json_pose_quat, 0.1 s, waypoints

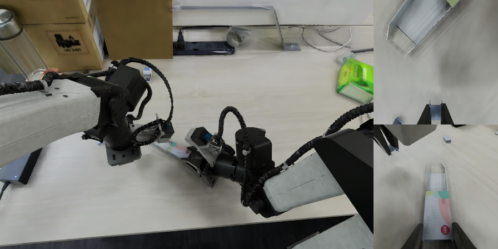R 270 -50 18, 50 74 -46, 83 -56 -1, 31. L 277 98 39, 8 -3 -100, -97 -22 -7, 11. Camera 44 1 543, 52 -9 -85, -9 -99 5
{"right": {"position": [0.270, -0.050, 0.018], "rotation": [0.247, -0.754, -0.400, -0.459], "gripper": 0.031}, "left": {"position": [0.277, 0.098, 0.039], "rotation": [0.013, -0.778, 0.626, -0.043], "gripper": 0.011}}

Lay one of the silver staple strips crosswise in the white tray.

{"right": {"rotation": [0.247, -0.755, -0.401, -0.456], "gripper": 0.028}, "left": {"position": [0.290, 0.080, 0.071], "rotation": [0.008, -0.820, 0.563, -0.100], "gripper": 0.006}}
